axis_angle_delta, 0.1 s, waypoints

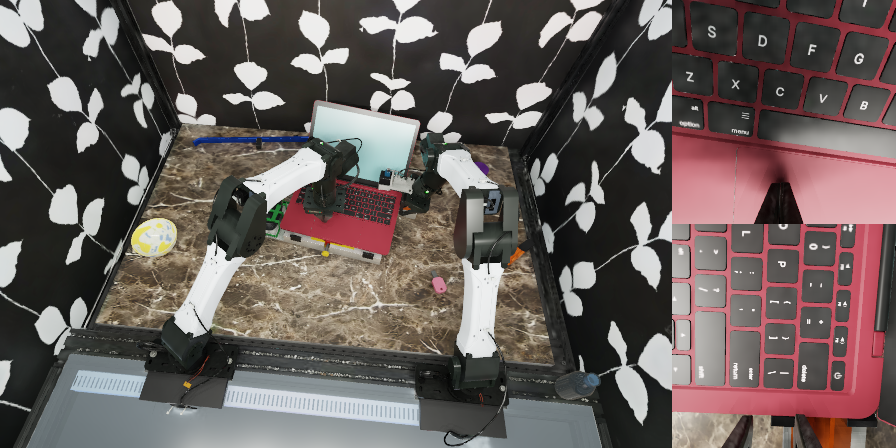R 444 -174 52, 2 34 -94, 98 -18 -4, 25. L 386 40 58, 0 0 -100, -1 -100 0, 0. Camera -175 -28 909, 54 4 -84, 9 -100 2

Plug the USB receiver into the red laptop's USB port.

right position: 0.5 -0.8 1.5; rotation: -0.26 -0.97 -0.05 1.5; gripper: 2.6
left position: 0.0 0.2 -0.5; rotation: 0.57 0.12 -0.81 0.8; gripper: 0.1
